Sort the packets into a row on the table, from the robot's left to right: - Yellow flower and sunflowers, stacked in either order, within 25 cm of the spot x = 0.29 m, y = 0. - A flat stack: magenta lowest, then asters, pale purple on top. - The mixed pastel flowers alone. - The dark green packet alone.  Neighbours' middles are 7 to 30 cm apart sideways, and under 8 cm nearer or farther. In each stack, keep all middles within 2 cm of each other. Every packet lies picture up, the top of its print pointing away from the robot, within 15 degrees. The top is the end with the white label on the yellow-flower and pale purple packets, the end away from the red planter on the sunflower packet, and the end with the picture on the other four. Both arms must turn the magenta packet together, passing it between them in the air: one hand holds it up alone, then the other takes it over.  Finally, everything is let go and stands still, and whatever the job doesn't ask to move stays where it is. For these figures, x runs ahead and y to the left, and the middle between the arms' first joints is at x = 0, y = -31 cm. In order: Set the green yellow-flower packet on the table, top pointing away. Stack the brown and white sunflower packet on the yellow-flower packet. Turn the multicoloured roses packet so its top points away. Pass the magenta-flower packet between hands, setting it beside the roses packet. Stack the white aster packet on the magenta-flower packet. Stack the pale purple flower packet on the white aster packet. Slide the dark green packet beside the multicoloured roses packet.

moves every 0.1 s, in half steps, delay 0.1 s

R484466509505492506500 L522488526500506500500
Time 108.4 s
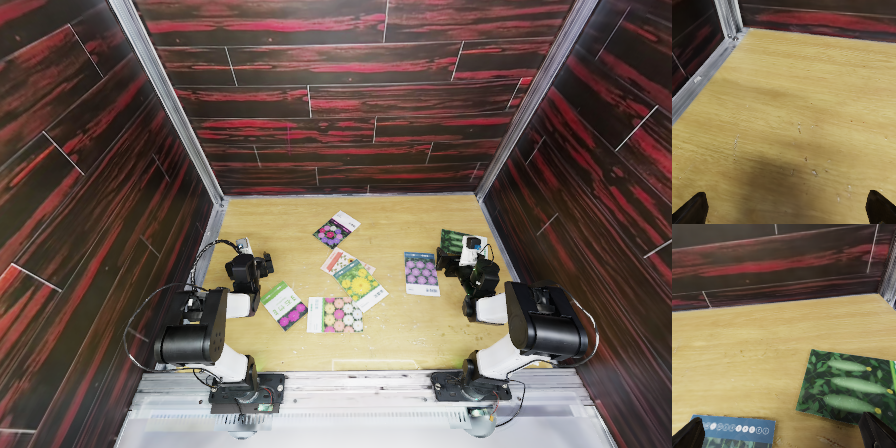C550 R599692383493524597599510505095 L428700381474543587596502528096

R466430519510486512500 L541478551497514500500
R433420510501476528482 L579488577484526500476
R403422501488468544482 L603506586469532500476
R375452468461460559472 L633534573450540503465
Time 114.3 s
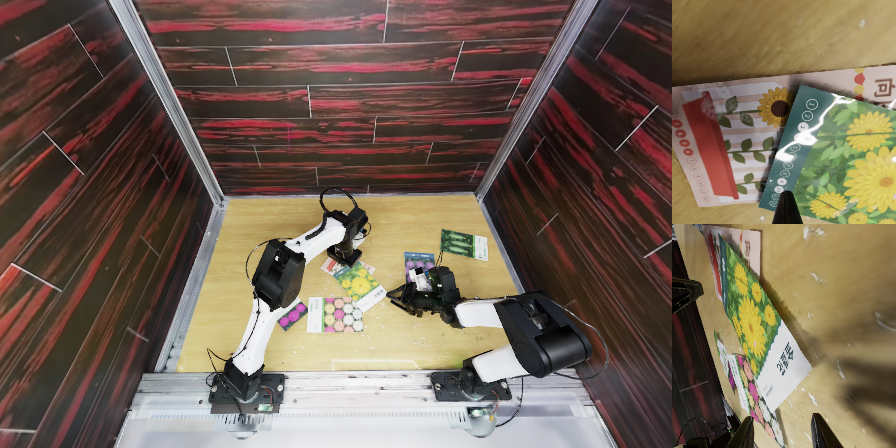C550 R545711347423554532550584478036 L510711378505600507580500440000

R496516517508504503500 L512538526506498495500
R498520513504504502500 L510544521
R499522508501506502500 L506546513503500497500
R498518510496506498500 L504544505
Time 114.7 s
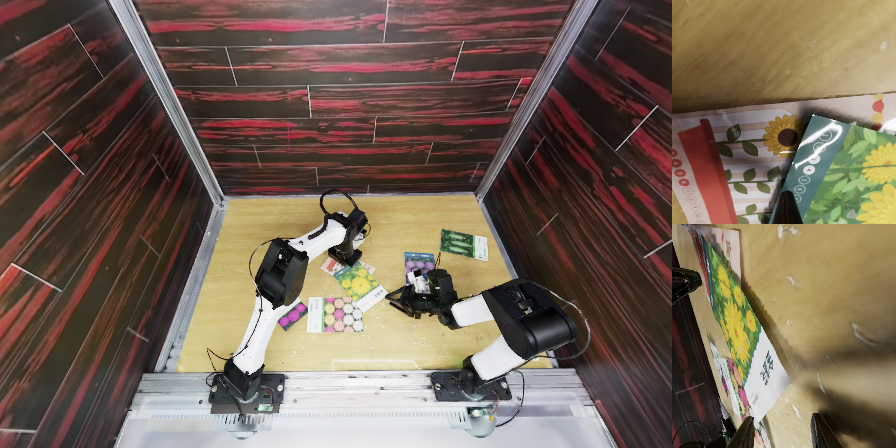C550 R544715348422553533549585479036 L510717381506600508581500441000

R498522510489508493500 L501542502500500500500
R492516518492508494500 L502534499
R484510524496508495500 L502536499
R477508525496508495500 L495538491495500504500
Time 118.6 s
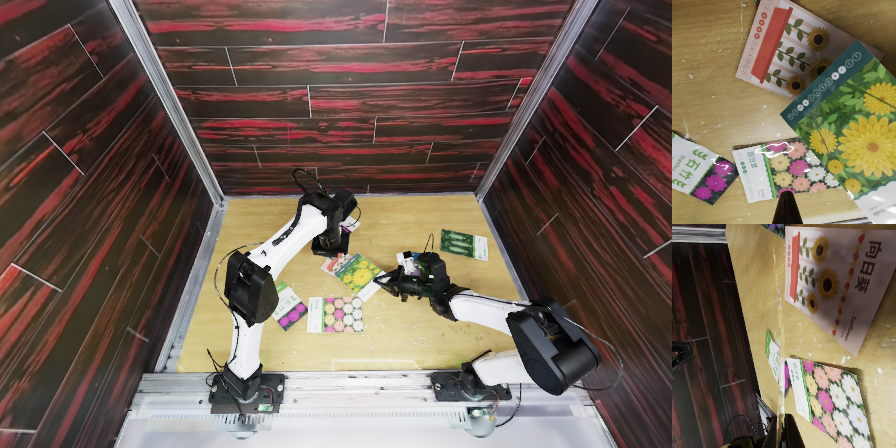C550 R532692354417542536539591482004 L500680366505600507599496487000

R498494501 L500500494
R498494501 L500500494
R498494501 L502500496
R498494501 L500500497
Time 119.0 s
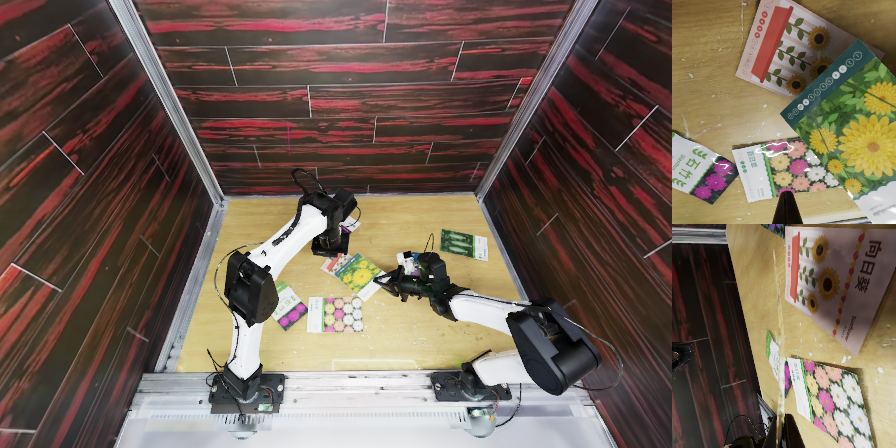C550 R532692354417542536538591482004 L500680366505600506599496488000

R498494501
R498494501
R494464521509500508497 L513482515514506488514
R490434543517500514497 L524464535526514475506
R486422557520502517497 L540454563541532459508
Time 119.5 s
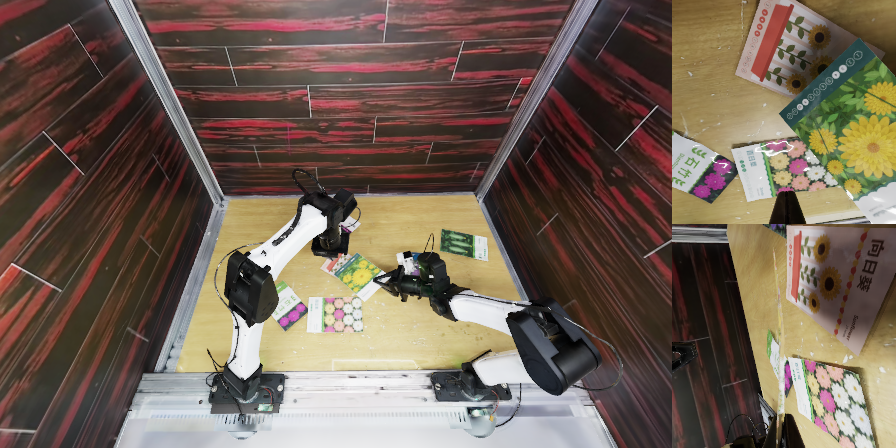C550 R531691355416541536537591483004 L501681366507600507599494486009

R483416567521502519497 L551438591557546446500
R483424567518502518497 L554418612576564441515
R486432567514502520497 L557404625591574440511
R488430569514504520497 L553386620605582447515
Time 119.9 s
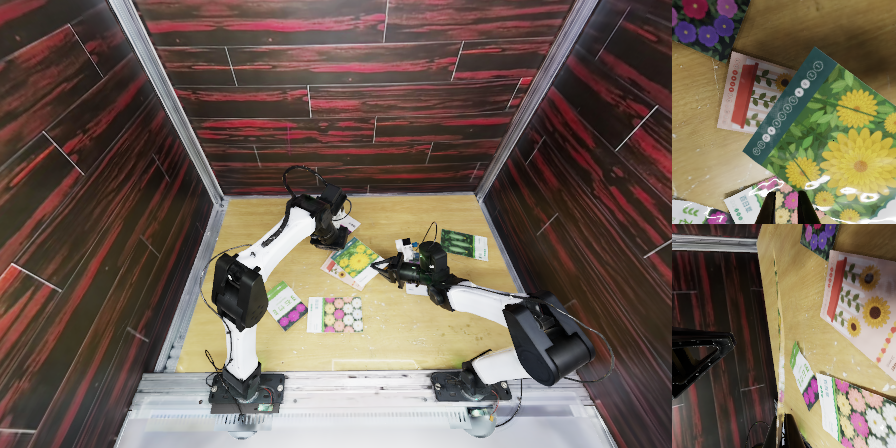C550 R529682364414531540529595489004 L504678378532592524590478463020

R489428570515504521497 L549368616616584454509
R490424572515504521497 L538348599626580463514
R493424572515504521497 L527334584636578471509
R496426572515504521497 L512326561641572480513
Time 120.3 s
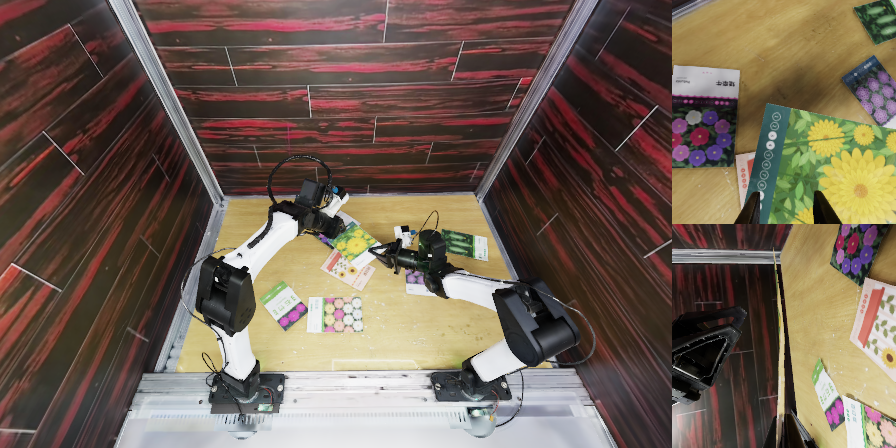C550 R528676373412523543521597492004 L506671391556571542570485431035

R496426569515504521497 L502318546647566487508
R499430569515504521497 L491318526651560495505
R502430570517504520497 L484318509653554501500
R506430569518504521497 L475324490652548509500
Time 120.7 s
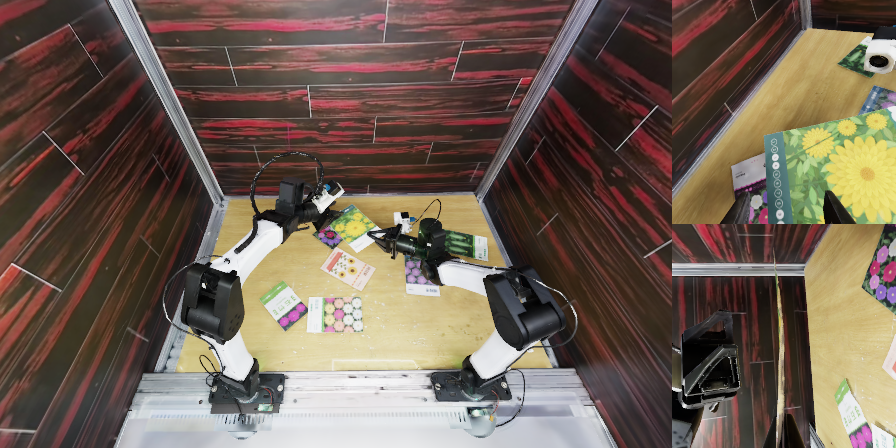C550 R527668384412511545511599497004 L503655399575537555545533417046

R509432569518504521497 L469332473654542513500
R507438560514504520497 L472348461642534515500
R507444552514502517497 L474366454629526516500
R506454537512502514497 L482390457601518514500
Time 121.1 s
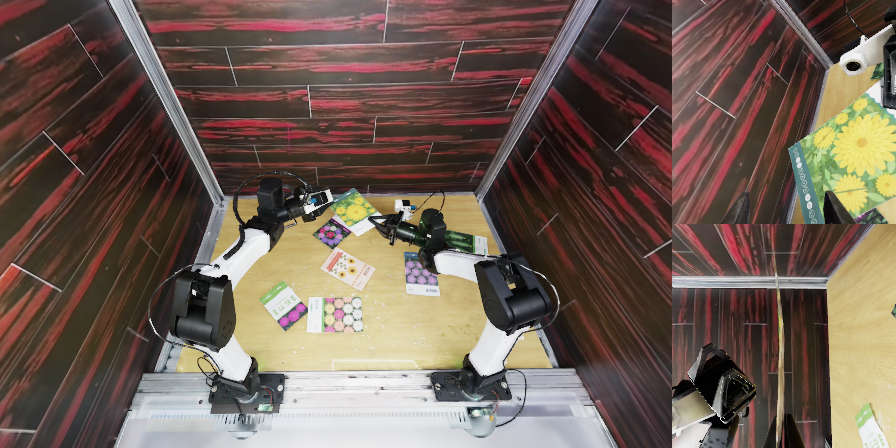C550 R528662393412501547502600501004 L498641398583510556529577443046

R503464529511504509497 L489410462577514510500
R499498511498504504497 L497454481543510508500
R496524501489502499497 L500496497518506506500
R494524500490502498497 L500504500510504502500
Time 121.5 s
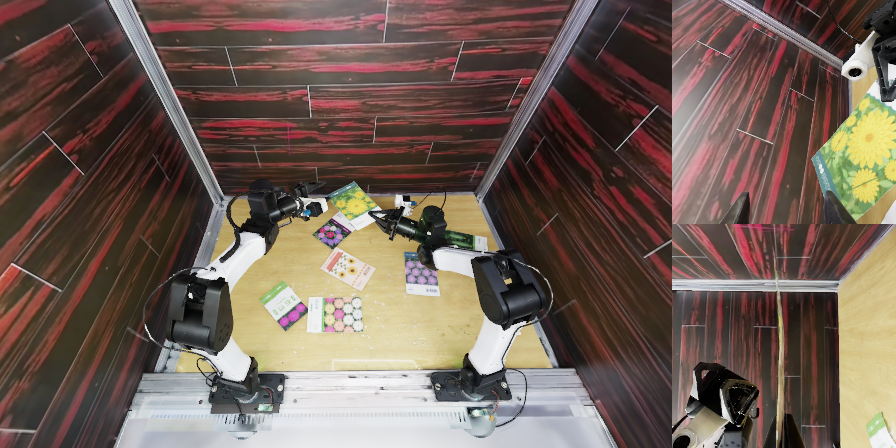C550 R528660395412498547499600502004 L497636396585502552523589460046

R500524503490502498497 L500502500507502502500
R500520503493504498497 L499496498508502501500
R500516506493504498497 L497490497508500501500
R500516506493504498497 L497490497508500501500
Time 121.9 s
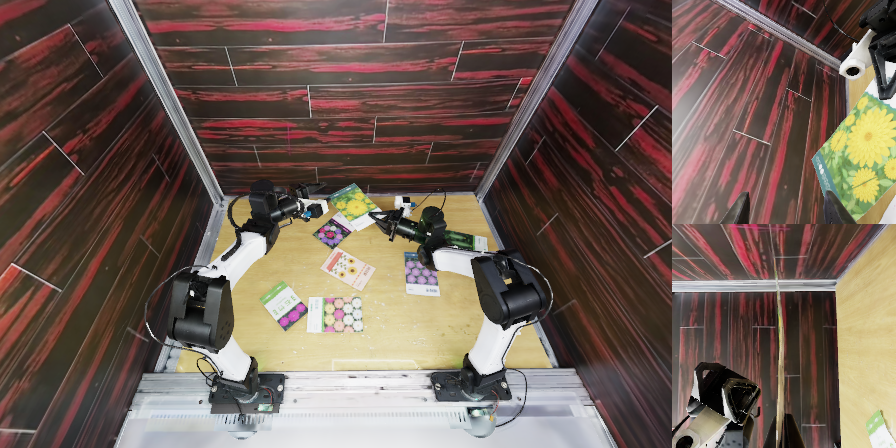C550 R528661395412499547500600500004 L497638396586503552522589459046

R500512506496504498497 L497490497508500501500
R500512506 L497490497508500501500
R500512506 L497490497508500501500
R500512506 L497490497507500499500
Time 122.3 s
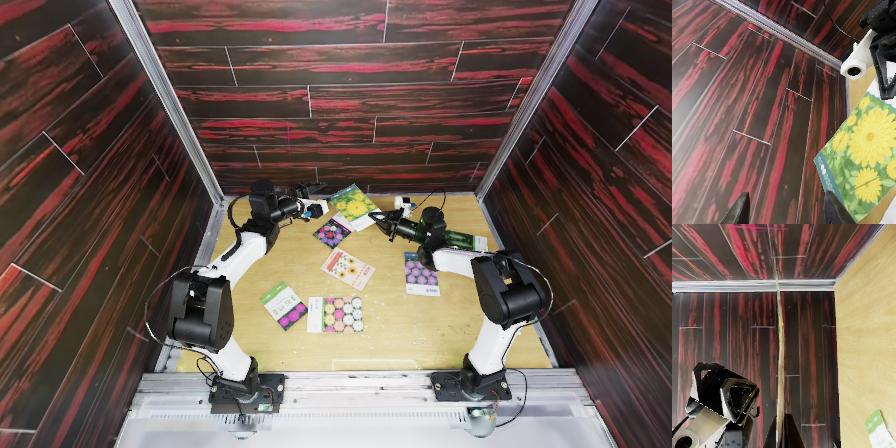C550 R528661395412500548500600500004 L497638396586503552521589460046

R500512506 L497490497507500499500
R500512506 L497490497507500499500
R498512504 L497490497507500499500
R498510504 L497490497507500499500
R500506503 L497490497507500499500
L497488497507500499500
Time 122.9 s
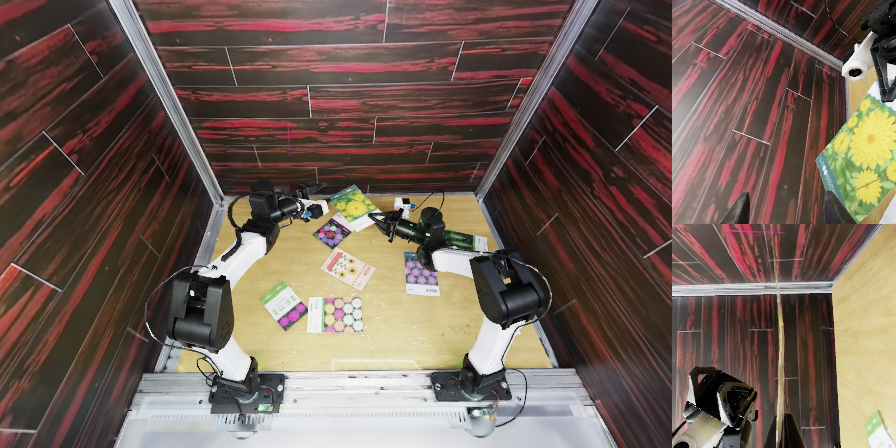C550 R528663395413501549500600498004 L497638396586503552521589460046

L497486497507500499500
L497486497507500499500
L497488497507500499500
L497488497506502500500
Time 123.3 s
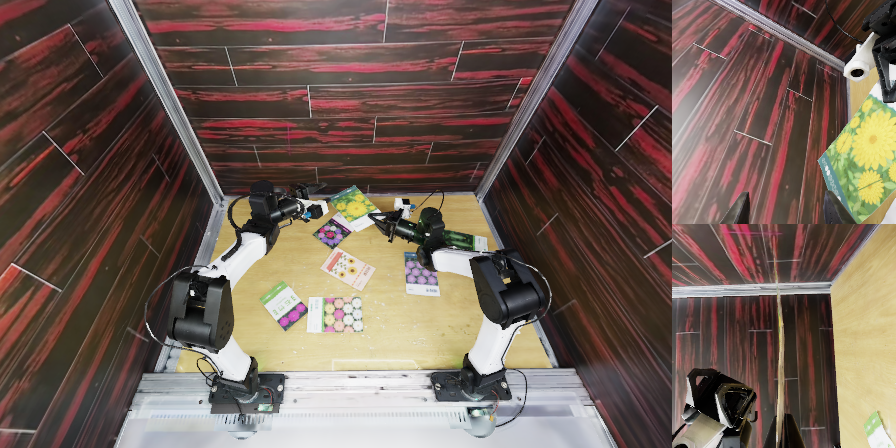C550 R528663395413501549500600498004 L497638396585502552522589461046

L497490497
L500488497
L500488497
L500490497
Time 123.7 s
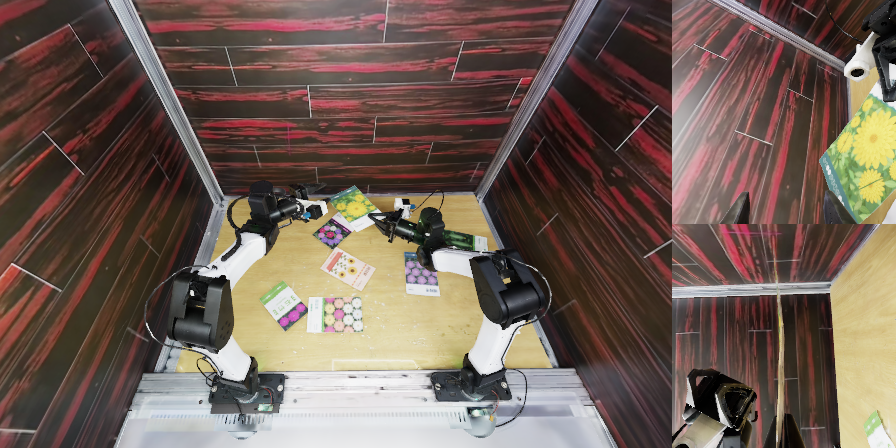C550 R528663395413501549500600498004 L497638396586502552521590461046

L507490496514500501500
L515492495527500504500
L516520494539498509500
L517548496548496517500
L519578492552496524500
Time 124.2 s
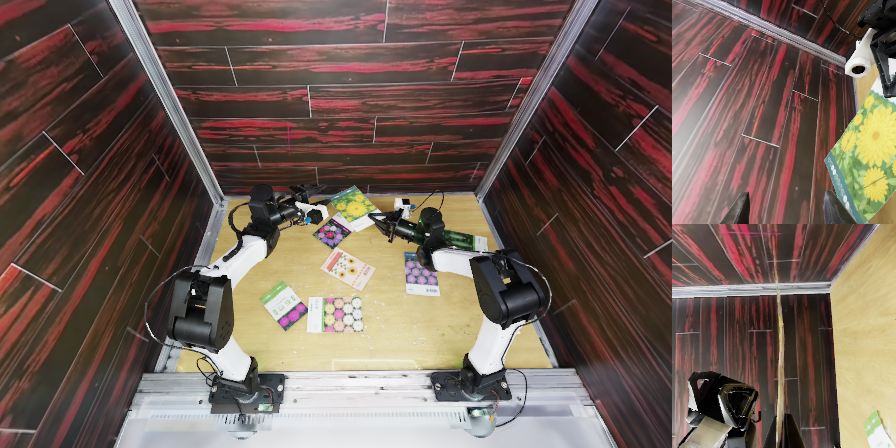C550 R528663395413501549500600498004 L497642395586499552518594472046

L521588490557494527500
L523570490556494526500
L529548494554494523500
L540502513549494514500
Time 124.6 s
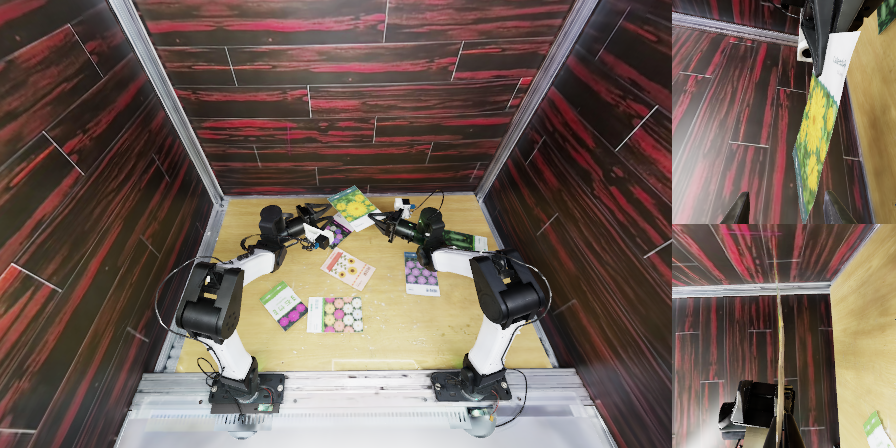C550 R528663395413501549500600498004 L500657393585501552506599488046

L547470528541494507500
L551468538527496504488
L552468542516496500488
L543476535510496499483
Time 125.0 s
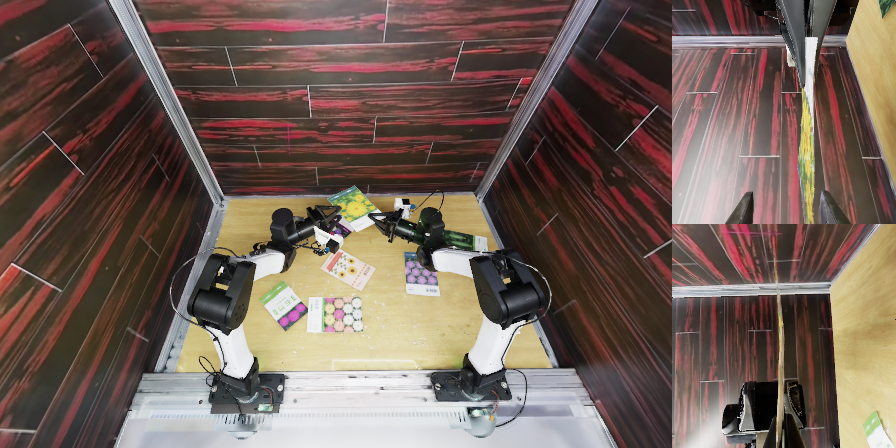C550 R528663396413501550500600499004 L507659397585498552501600503035

R497502497 L541478526507496499489
R496502495 L527474519509498498480
R496504495 L517468514510498497486
R495506494 L508484506506500498482
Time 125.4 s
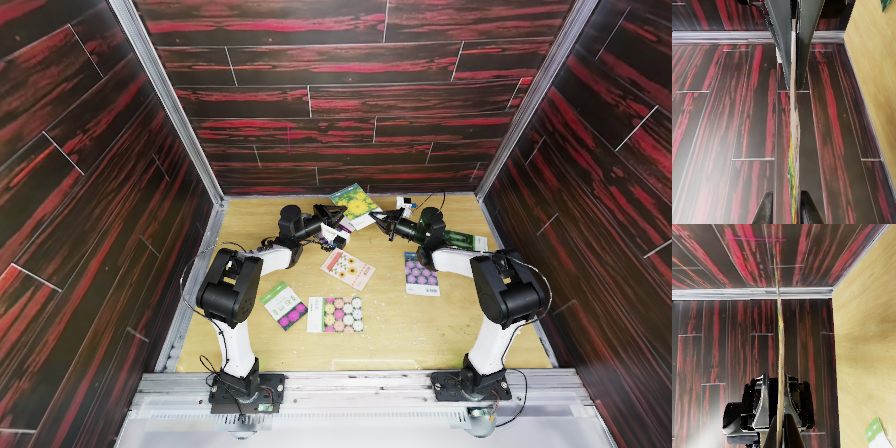C550 R529662396414500551500600500004 L511662400585500553500600500011

R495506494496496498497 L503498500502500499489
R495510494494496500497 L503498500
R496510493494496500497 L504500499500500500500
R505484488501494502515 L509500498
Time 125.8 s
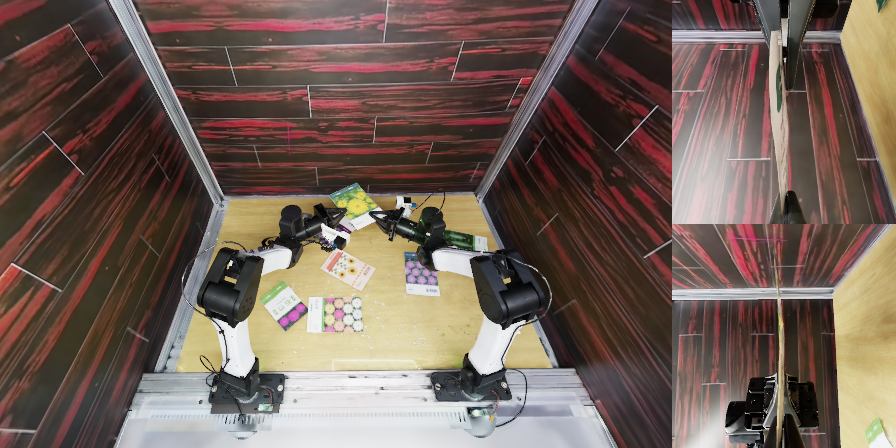C550 R529662396414500551500600500004 L511662400584501554499600500003

R517460483510494502515 L509502498
R529456475511494504522 L507502499
R541454471514498504511 L507502499
R554464464513500502514 L507502499
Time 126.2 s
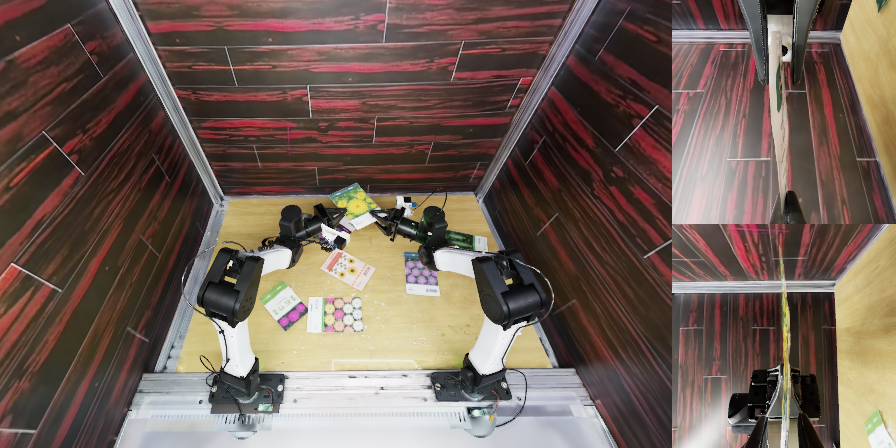C550 R530660395412499548500600501023 L511662400584501554499600500003

R557474459510500502509 L507502499
R548478461508498501507 L506502500
R538478465510498502500 L506502500
R514502480500498500500 L504502502
